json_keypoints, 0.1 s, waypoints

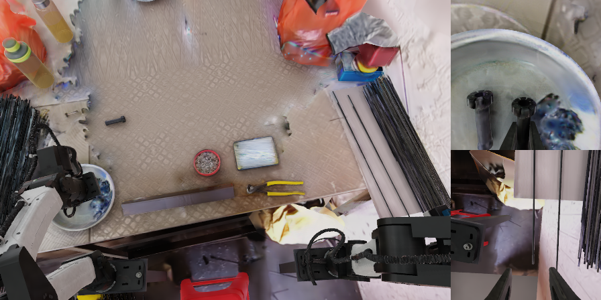R 17 -499 95, 31 7 -95, 21 -98 -1, 39. L 230 368 24, 26 11 -96, 35 -94 -1, 12. Camera -13 -10 851, 39 -2 -92, -6 -100 0
{"right": {"points": [-20.8, -507.9, 208.5, 10.5, -470.1, 95.0, 22.8, -528.1, 94.6]}, "left": {"points": [199.4, 355.5, 139.2, 235.8, 353.4, 23.8, 224.5, 383.6, 24.1]}}

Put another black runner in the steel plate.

{"right": {"points": [-21.5, -508.2, 207.5, 10.4, -469.9, 94.4, 22.5, -528.5, 93.8]}, "left": {"points": [199.2, 355.5, 142.0, 235.2, 359.4, 27.2, 228.2, 378.1, 27.4]}}
